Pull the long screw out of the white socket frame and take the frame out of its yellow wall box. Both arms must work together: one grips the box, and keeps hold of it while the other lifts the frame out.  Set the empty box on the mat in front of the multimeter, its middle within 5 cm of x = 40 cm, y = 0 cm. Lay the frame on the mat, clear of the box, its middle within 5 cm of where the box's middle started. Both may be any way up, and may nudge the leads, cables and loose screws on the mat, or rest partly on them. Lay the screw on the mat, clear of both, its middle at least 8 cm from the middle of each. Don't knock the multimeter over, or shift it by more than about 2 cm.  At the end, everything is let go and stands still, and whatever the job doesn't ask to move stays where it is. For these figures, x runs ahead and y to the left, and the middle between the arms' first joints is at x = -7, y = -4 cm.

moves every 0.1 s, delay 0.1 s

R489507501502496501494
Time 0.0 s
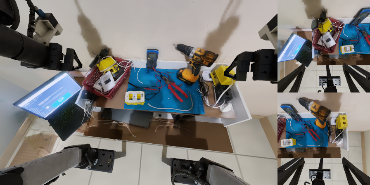C560 R574560298505587548599501488093 L438561316504588548599502489093

R478514502504493501494
R459524503508486502486
R445526506513482503489
R437528510517479504482
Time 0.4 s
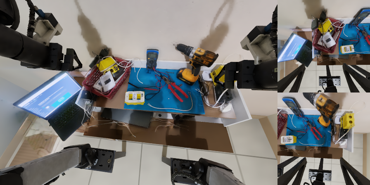C560 R564569297498587549600502500078 L438561316504588548599502489093

R434527514520479505488
R433527518521479506482
R433525520521479507488
R433523521522479508482
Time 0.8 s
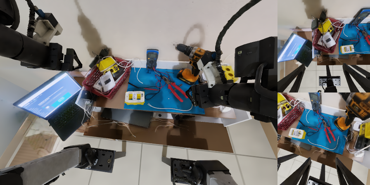C560 R540586298479579557596504529052 L438561316504588548599502489093

R433521521522479508488
R433519520522480508483
R434516521522481509489
R441517524521484509488
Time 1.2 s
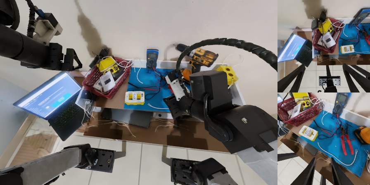C560 R522598299463571560587503550033 L438561316504588548599502489093

R447519526519486509494
R457521530517489508500
R462521533516491508500
R470514530514493508500
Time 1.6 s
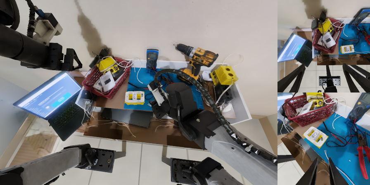C560 R510613305454566560580502559027 L438561316504588548599502489093

R474507525513493508500
R480493518512494508500
R485487512510495506500
R489486506507496505500
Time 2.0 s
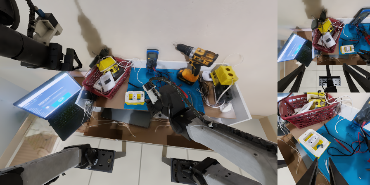C560 R506617311450559563578501562027 L438561316504588548599502489093

R492490503505497503500
R494493501503497502500
R495495500503497502500
R495496499502498501500
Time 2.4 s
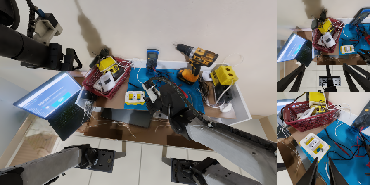C560 R505615312448556564578500563027 L438561316504588548599502489093

R497498499
R498500499
hold
hold
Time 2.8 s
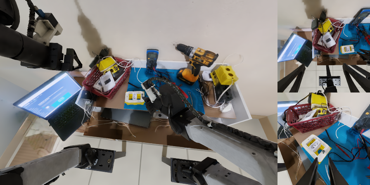C560 R504614312447555564577500564027 L438561316504588548599502489093

hold
R497504504
R493507509
R489510515
R486507520
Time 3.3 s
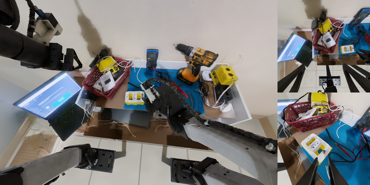C560 R503619312447558562576501565027 L438561316504588548599502489093

R487498521503501502500
R489492520504501502500
R493490515504502502500
R495491512503502502500
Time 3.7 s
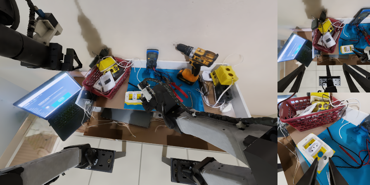C560 R500621315446558562576500566027 L438561316504588548599502489093

R497492509503502502500
R499493509502502501500
R499494508502502501495
R499495508501502501495
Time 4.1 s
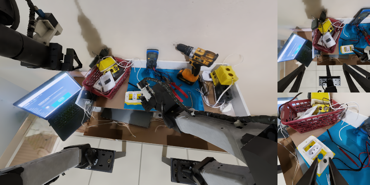C560 R499620316446556562575500566026 L438561316504588548599502489093

R500495507501502501490
R500496506501502500490
R501498503500502500490
R501500502500501500492
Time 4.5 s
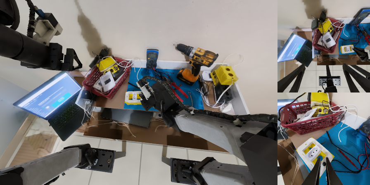C560 R498619317446555564576499565012 L438561316504588548599502489093

R501501500499501500494
R501501500499500500495
R501501499499500500495
R501501499500500500495
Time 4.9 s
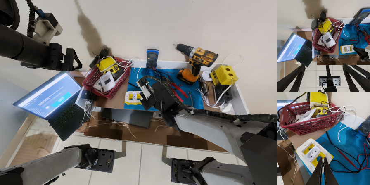C560 R499618318446555564576500565006 L438561316504588548599502489093

R500501499500500500495
R501501499500500500505
R501496499
R500490499
R500482499
R500472499
R501471500
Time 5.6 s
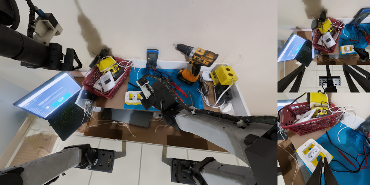C560 R498614318446554564576500565006 L438561316504588548599502489093

R501476498
R502489497
R502497495497500498500
R502499496
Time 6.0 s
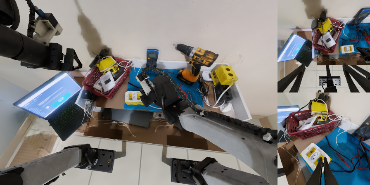C560 R498610318446555564576500565006 L438561316504588548599502489093

R501496498
R501494499
R500493500
R500493500
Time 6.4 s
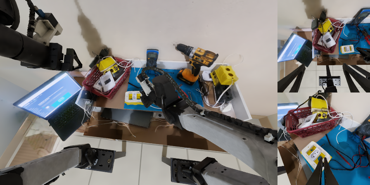C560 R499611317447556563576500565006 L438561316504588548599502489093

R500495500
hold
hold
hold
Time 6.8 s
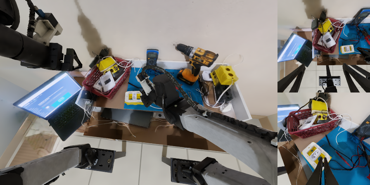C560 R499609317446556563576500565006 L438561316504588548599502489093

hold
R505502500497500497500
R510504500493501494500
R517507499487501490500
R525510498482502486500
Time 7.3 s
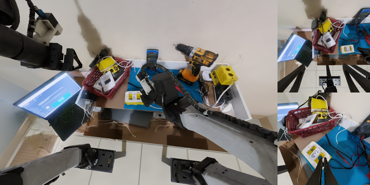C560 R500609318449560561577501564006 L438561316504588548599502489093

R531517495477501482500
R534524490473501479500
R537533485469501476500
R540539481466501474500
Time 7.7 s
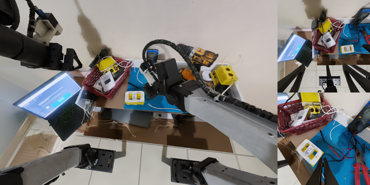C560 R508607322461576552580500560006 L438561316504588548599502489093

R545540479463501472500
R548539478462501472500
R549545476461500472500
R549551473461500473500
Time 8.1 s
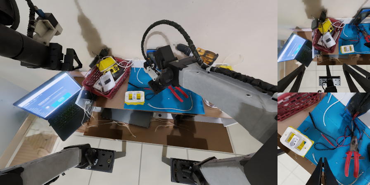C560 R519614323482595527582499557006 L438561316504588548599502489093

R541555472467498478500
R533554473474498483500
R521541477483497489500
R512529483489497494500
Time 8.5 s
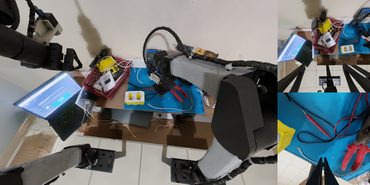C560 R528628320499600504583499556006 L438561316504588548599502489093

R508520485491497496500
R507517485492498497500
R507517485492498497500
R506517485492498497500
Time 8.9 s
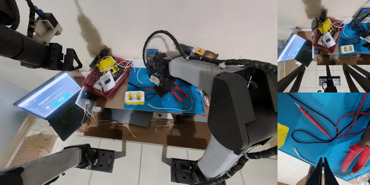C560 R528629320500600504582498557006 L438561316504588548599502489093

R506516485492498498500
R506517485492498498500
R505514486493499498500
R504509490495499499500
R502502495
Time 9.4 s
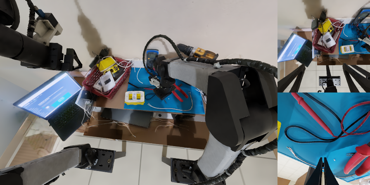C560 R529633317502600498581500558006 L438561316504588548599502489093

R501500497
R501500498
hold
hold
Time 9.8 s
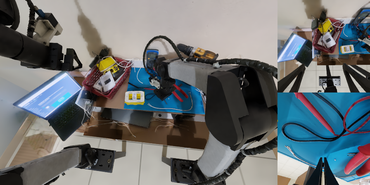C560 R530633316502600497581500559006 L438561316504588548599502489093

hold
R500500500500501500518 L509506498502499500495
R500500500500501500518 L518513497505499500495
R499483500502498503519 L533523494510498499488
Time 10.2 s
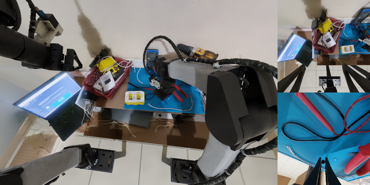C560 R530633316502600497581500559023 L440564315504588547599502488089

R499466500504495507508 L543525493516496499491
R492457502509488518517 L548525495521493498485
R485451505516482528513 L548525501523490497490
R477459505519477534519 L547525505524487496485
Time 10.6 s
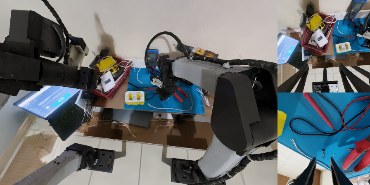C560 R531625315492600501577506564042 L458577308507583555598504482070

R471471505520473537513 L546524508525485495490
R466480508522471539518 L548525507526484494484
R464482510524470540512 L549524507528483493489
R463479512526470542518 L548527508528483492485
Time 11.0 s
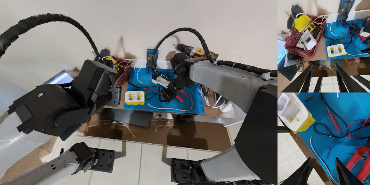C560 R527623313460591506557520579066 L476592305506573568599507485050

R462476514528470542512 L545531511526483491491
R462477513529470543517 L529534518522484491493
R463484509528471543511 L517533524518487490500
R463498505525473541511 L507524525514490490500
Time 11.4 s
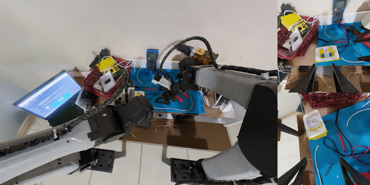C560 R519621315428569508528518594087 L488609306500561579599508493040

R464507503524475538506 L504516523511493491500
R469508504521481531500 L503502518509495493500
R474505504518486524500 L502496512507496495500
R483495504514491516500 L500494507505497498500
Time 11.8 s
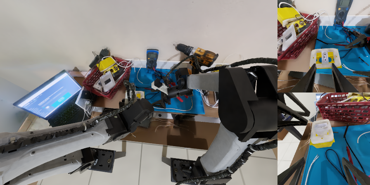C560 R511630316410544501505508600092 L491613310502556583600500498040

R487489504511494512500 L497496505503497500500
R490487503508496508500 L495498503502497501500
R491488503506497507500 L495499503502498502500
R492490502504498506500 L495499503502498501500
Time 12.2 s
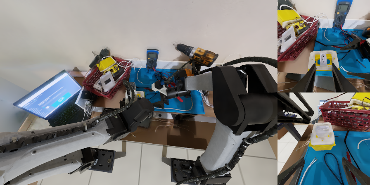C560 R511629316409541501503503600092 L490613311501554584600500499040

R492490501503498506500 L496500502
R493492500502498504500 L497501501
R496494500501499503500 L498502499
R498497501 L499502499
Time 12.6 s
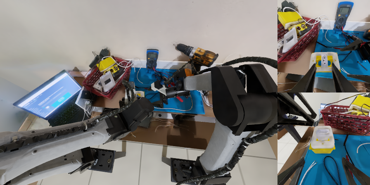C560 R509627316407537500501501600092 L490612311500553585600500500040

R500498501
hold
hold
hold
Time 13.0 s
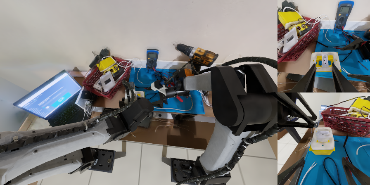C560 R508627316407536500500500600092 L490613311500553585600500500040

R495505499 L501506507
R489511498 L502512514499499500500
R481516496500501499500 L503521518
R477520497 L507525518
R480518501 L510520513501502497500
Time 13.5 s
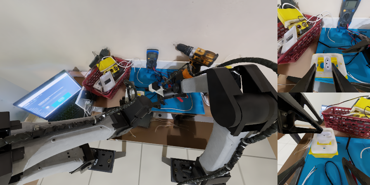C560 R503629314406535499499500600092 L488619316495554584600505504040

R485515506500503498500 L511513508501502496500
R493512507500504498500 L508509503500503497500
R498510505500504497500 L508501502500502496500
R501510503499503497500 L506500501500502497500
